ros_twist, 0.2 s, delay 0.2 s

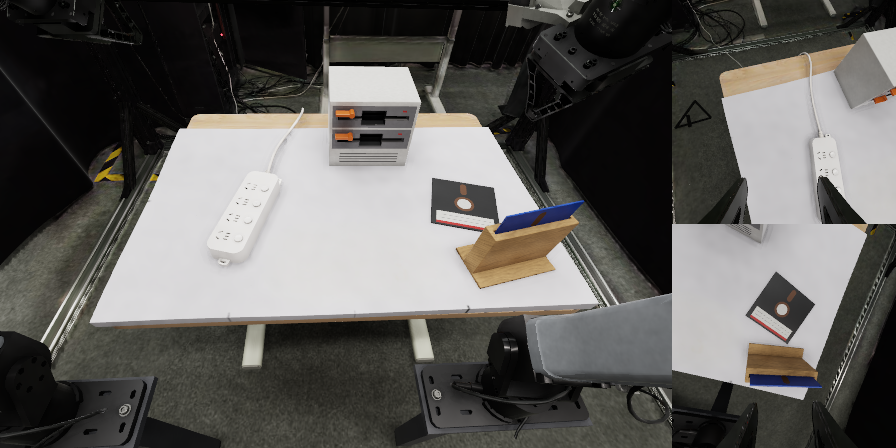R 253 -321 280, 33 -10 -94, 36 -91 23, 41. L 401 218 296, 62 -30 -73, -32 -94 12, 51. Camera -70 -50 465, 63 -5 -78, -5 -100 2

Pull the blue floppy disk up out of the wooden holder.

right_twist: {linear: {x: -0.010, y: -0.001, z: -0.018}, angular: {x: -0.16, y: 0.11, z: 0.22}}
right_gripper: {position: 0.040}
left_twist: {linear: {x: 0.032, y: -0.069, z: -0.013}, angular: {x: -0.09, y: -0.08, z: -0.17}}
left_gripper: {position: 0.050}
